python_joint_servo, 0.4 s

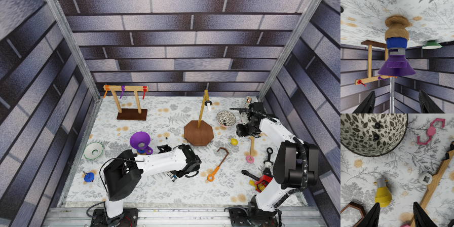R joints -5 98 71 -42 -2 -11, 390 -334 93, 35 0 -94, 10 -99 4, 48. L joints -64 107 79 -92 -56 55, 238 135 160, 62 61 -49, -70 71 0, 60. Camera -120 59 893, 63 0 -78, 0 -100 0
right.servo_j([-0.087, 1.713, 1.247, -0.741, -0.028, -0.191])
right.gripper.move(0.048)
left.servo_j([-1.123, 1.861, 1.378, -1.604, -0.975, 0.961])
left.gripper.move(0.060)

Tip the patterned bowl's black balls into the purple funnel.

right.servo_j([-0.201, 1.836, 1.416, -0.607, -0.293, 0.116])
right.gripper.move(0.035)
left.gripper.move(0.061)
